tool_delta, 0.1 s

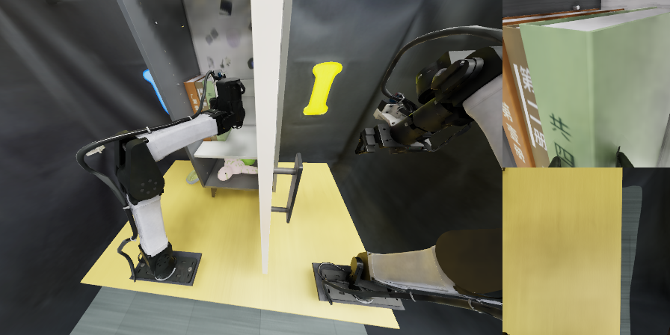R 356 268 345, 5 87 49, 100 -1 -8, 92. L -160 181 617, -54 1 84, 84 1 54, 30. Camera 707, -4 67 74, 100 6 0

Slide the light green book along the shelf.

R500500500 L500502500498500500493
